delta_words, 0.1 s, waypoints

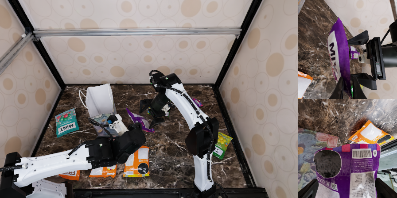R -10 668 435, -50 84 -21, 50 8 -86, 93. L -46 615 362, 26 43 86, 60 -77 21, 13. Camera 884, 0 77 64, 100 0 0

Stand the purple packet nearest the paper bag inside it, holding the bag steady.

R down 2 near 1 ccw 1 open 1 L left 20 up 60 away 10 tipaway 1 ccw 2 tipright 5 close 7
